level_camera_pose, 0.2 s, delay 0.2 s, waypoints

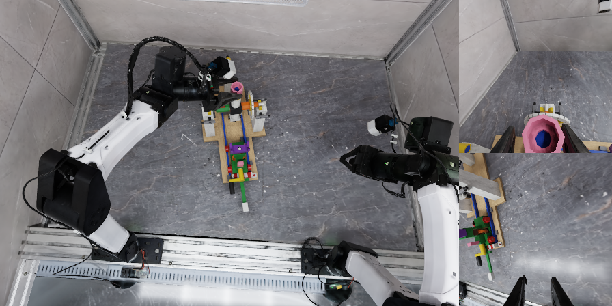R 319 632 211, -34 85 39, 90 41 -12, 27. L 24 584 396, 92 30 24, 22 12 -97, 45. Camera 829, 1 94 34, 100 -1 0
R580658303466585539590541488027 L506646349592530524522512403045

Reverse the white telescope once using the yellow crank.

R580658303467586540591541488027 L506648354592532524530485406046
